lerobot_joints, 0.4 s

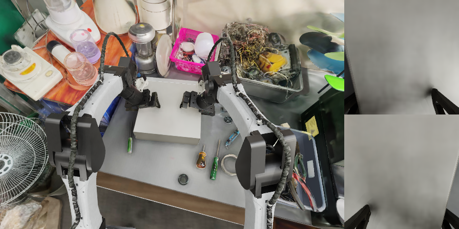R joints 15 131 115 -58 -19 19, 479 -44 79, 17 38 -91, 1 -92 -38, 93. L joints -3 128 111 -62 23 -6, 472 139 78, 14 -40 -91, -2 -92 40, 93. Camera 84 9 699, 50 4 -86, 9 -100 1
{"right_j1.pos": 15.2, "right_j2.pos": 131.0, "right_j3.pos": 115.3, "right_j4.pos": -57.8, "right_j5.pos": -18.6, "right_j6.pos": 19.4, "right_grip.pos": 100, "left_j1.pos": -2.8, "left_j2.pos": 128.3, "left_j3.pos": 110.6, "left_j4.pos": -62.0, "left_j5.pos": 23.1, "left_j6.pos": -5.7, "left_grip.pos": 100}

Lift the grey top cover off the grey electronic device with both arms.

{"right_j1.pos": 15.3, "right_j2.pos": 130.1, "right_j3.pos": 115.8, "right_j4.pos": -57.3, "right_j5.pos": -18.8, "right_j6.pos": 19.5, "right_grip.pos": 100, "left_j1.pos": -3.0, "left_j2.pos": 127.1, "left_j3.pos": 111.1, "left_j4.pos": -61.6, "left_j5.pos": 23.7, "left_j6.pos": -5.9, "left_grip.pos": 100}
